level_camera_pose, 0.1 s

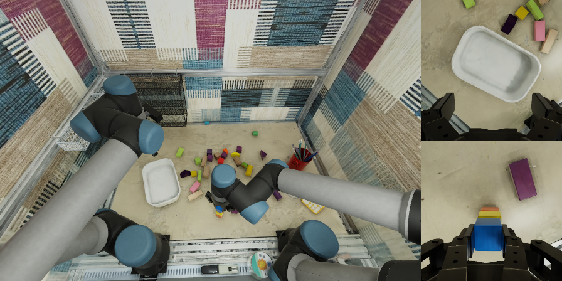R 38 779 266, 0 100 0, 90 0 -44, 27. L -253 570 428, 1 100 -1, 76 -1 -65, 85. Camera 877, 0 77 63, 100 0 0
R510695317500600500590500456027 L437642357501600499576499435085

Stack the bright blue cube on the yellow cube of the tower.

R510696316501600500590499456010
